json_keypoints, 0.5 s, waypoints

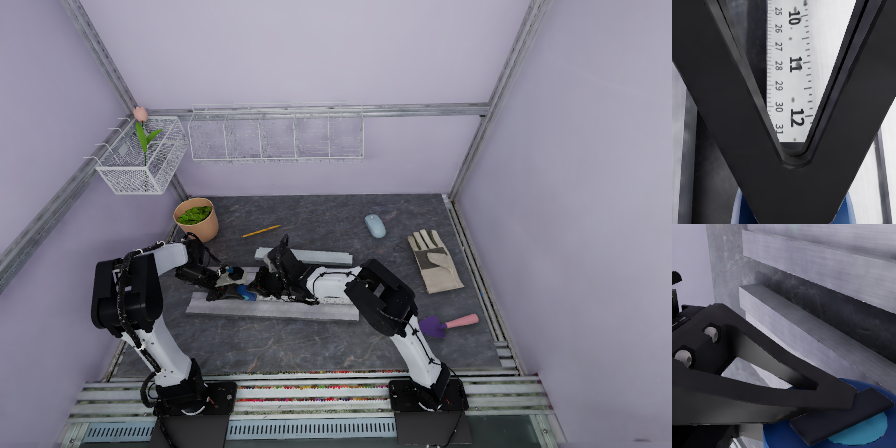R 278 199 87, 6 88 -48, -3 -47 -88, 0. L 280 231 51, -5 -71 -70, -100 7 0, 28. Camera -123 -58 877, 63 -1 -77, -1 -100 0
{"right": {"points": [271.0, 93.9, 143.6, 278.3, 203.9, 95.4, 277.7, 194.4, 77.8]}, "left": {"points": [286.3, 315.6, 135.8, 256.1, 232.3, 51.4, 304.1, 228.7, 51.4]}}

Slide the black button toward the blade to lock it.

{"right": {"points": [270.4, 84.0, 130.8, 277.9, 194.4, 83.3, 277.2, 185.0, 65.7]}, "left": {"points": [286.3, 315.4, 135.9, 270.1, 231.2, 51.3, 290.0, 229.7, 51.4]}}
